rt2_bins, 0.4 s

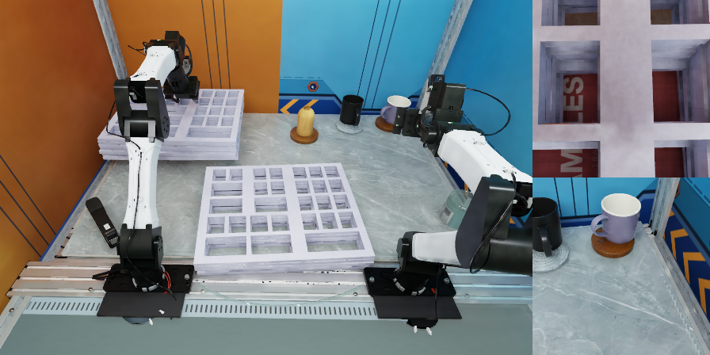R 334 -369 241, 89 -23 -39, -23 -97 4, 93. L 574 307 163, 52 0 -86, -1 -100 0, 60. Camera -385 33 676, 74 0 -67, 1 -100 1

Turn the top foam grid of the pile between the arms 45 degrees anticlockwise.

0 128 128 128 128 128 128 0 102 106 137 127 128 130 61
